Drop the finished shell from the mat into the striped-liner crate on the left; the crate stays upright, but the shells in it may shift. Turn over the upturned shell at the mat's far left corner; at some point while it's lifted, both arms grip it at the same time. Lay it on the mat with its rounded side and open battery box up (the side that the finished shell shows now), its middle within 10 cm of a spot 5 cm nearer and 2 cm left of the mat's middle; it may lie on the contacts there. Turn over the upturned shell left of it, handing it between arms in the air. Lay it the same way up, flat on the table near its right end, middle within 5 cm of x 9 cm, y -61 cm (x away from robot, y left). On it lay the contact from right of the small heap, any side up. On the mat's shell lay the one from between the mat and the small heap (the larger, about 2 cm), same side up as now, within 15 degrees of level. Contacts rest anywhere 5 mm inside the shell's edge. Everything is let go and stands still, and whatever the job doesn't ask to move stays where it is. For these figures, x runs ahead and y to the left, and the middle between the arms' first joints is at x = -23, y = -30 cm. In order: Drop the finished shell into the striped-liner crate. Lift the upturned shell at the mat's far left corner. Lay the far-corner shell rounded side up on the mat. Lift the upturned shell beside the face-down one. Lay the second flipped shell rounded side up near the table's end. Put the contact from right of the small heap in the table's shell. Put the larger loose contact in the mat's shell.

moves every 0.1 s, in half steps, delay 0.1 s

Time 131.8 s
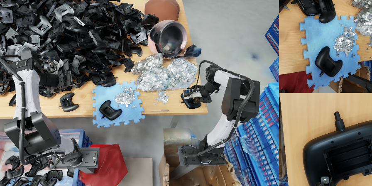C557 R582713377480598501493497600008 L422662370544579542587450503084

R489514498494496502494
R491514497494496502494
R491514497494496502494
R491514497494496502494
R491514497494498502494
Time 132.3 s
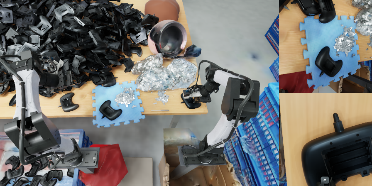C557 R582713378480598501493498600008 L422662370544579542587450503084

R493510497
R496504498
hold
hold
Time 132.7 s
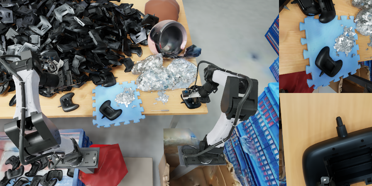C557 R581714377480598499492500600008 L422662370544579542587450503084

hold
R499500498500500500518
R500500500500500500518
R500500500500500500513
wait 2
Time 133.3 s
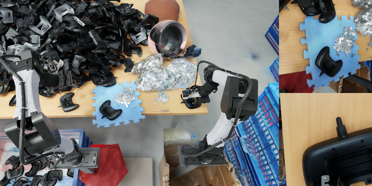C557 R581714377480598499492500600024 L422662370544579542587450503084

hold
R500482500507500500500
R500466500513500499500
R500448500519500497500
R499436498524500496500
R468456495518496498500
R438482493507490500500
